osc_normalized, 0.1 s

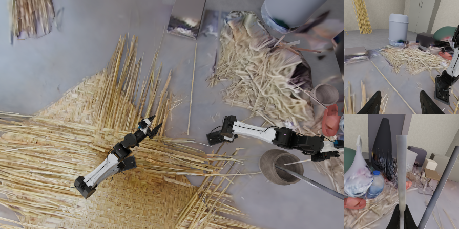R -213 -690 603, -53 -85 -6, -84 50 22, 7. L 175 31 437, 44 -89 -9, -89 -45 10, 54. Camera 2 -7 1480, 17 -5 -98, -27 -96 0

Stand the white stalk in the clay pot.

[-0.031, -0.005, -0.081, 0.003, -0.028, -0.024, 1.00, 0.000, 0.000, 0.000, 0.000, 0.000, 0.000, -0.15]
